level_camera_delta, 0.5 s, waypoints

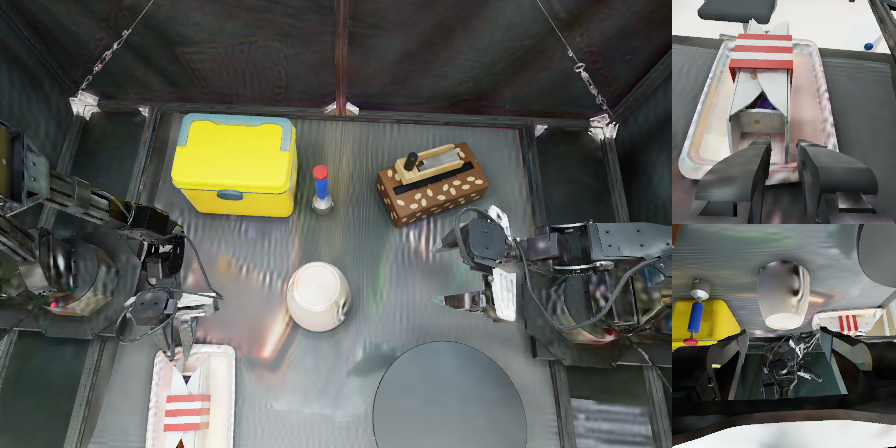R 151 650 182, -71 70 3, -7 -2 -100, 66. L -282 834 83, 2 53 -84, -100 -3 -5, 19. Camera 871, 0 93 37, 100 0 0

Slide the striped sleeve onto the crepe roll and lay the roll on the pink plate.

R500503500499499499501 L496414515536501500535
